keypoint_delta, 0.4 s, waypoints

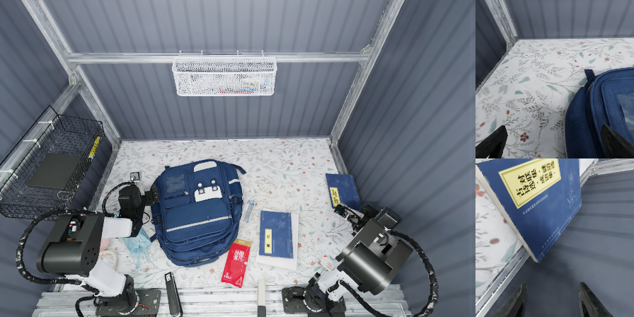R 481 836 406, 33 56 76, 29 -82 48, 49. L -411 816 511, -21 41 89, 98 11 18, 93. Camera 903, -1 78 63, 100 1 0

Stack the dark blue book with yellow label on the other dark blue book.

R515523491492492511474497511 L500500500500499500500499500
